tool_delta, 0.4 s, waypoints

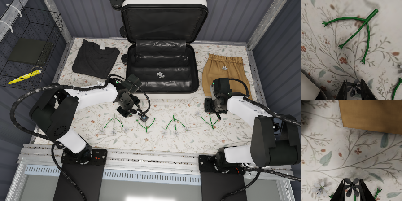R 302 826 397, 2 95 32, 100 0 -5, 22. L -79 820 367, 24 97 2, -64 17 -75, 21. Camera 862, 0 88 47, 100 0 0

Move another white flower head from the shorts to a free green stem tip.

R500500500500500500497 L502509504499501501497
